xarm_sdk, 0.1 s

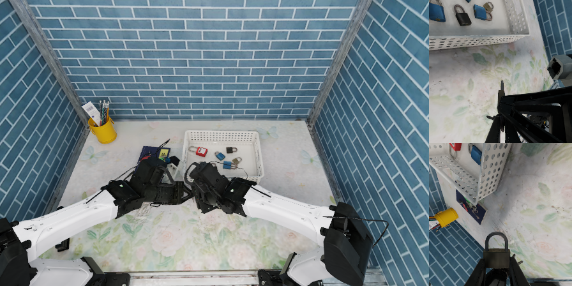R 246 -4 165, 47 44 -77, -74 -27 -61, 29. L 237 16 168, 29 -71 -64, -28 -71 65, 7. Camera -130 -51 868, 64 -2 -77, -1 -100 1
right.set_servo_cartesian([246.1, -3.9, 165.3, -141.3, 11.3, -61.2])
right.set_gripper_position(267)
left.set_servo_cartesian([237.3, 16.1, 168.1, 134.7, -23.8, 0.5])
left.set_gripper_position(61)

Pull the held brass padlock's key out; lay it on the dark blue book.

right.set_servo_cartesian([245.4, -4.9, 163.3, -141.7, 10.9, -61.0])
right.set_gripper_position(0)
left.set_servo_cartesian([219.1, 34.6, 171.2, 135.9, -22.3, -0.8])
left.set_gripper_position(0)
